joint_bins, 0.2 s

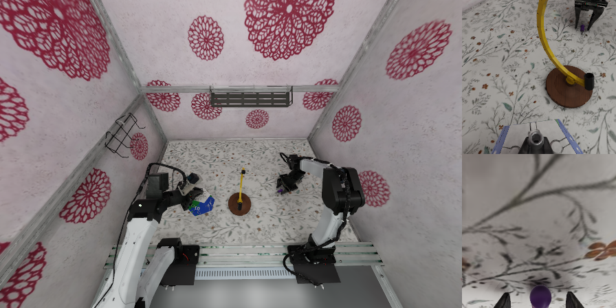R joints 2 113 72 -56 -19 69, 313 -237 16, -14 32 -94, -92 -38 1, 44. L joints 2 49 45 -49 44 40, 213 195 216, 47 -68 -57, -82 -58 1, 10. Camera -56 59 799, 64 0 -77, 0 -100 0

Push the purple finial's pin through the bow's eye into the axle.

128 128 128 129 128 128 119 128 128 128 128 128 128 0
